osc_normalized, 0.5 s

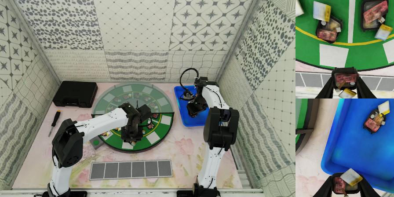R 418 -340 92, 8 6 -100, 47 -88 -2, 42. L 251 4 88, -2 2 -100, 10 -99 -2, 37. Camera -110 -61 874, 63 -1 -77, -1 -100 1

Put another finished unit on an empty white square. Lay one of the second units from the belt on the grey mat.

[-0.139, 0.353, -0.011, -0.001, -0.007, 0.083, 0.47, -0.327, -0.284, -0.070, -0.009, 0.003, -0.512, 0.59]
